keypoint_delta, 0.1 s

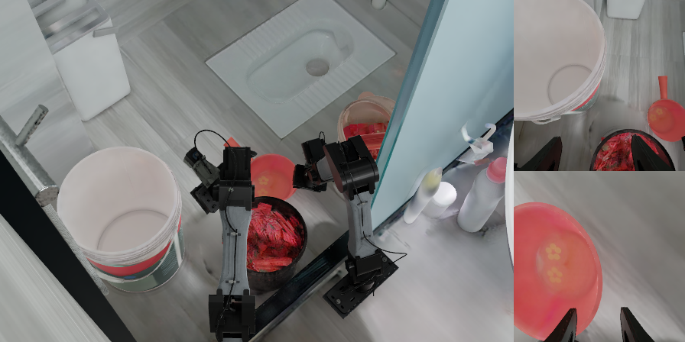R 138 1771 895, -25 91 33, 96 28 -6, 39. L -128 1402 694, -50 75 44, 67 1 74, 62. Camera 1874, 0 89 47, 100 0 0

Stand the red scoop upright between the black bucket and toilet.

R496435511494494508502498510 L500500500497500497503500503
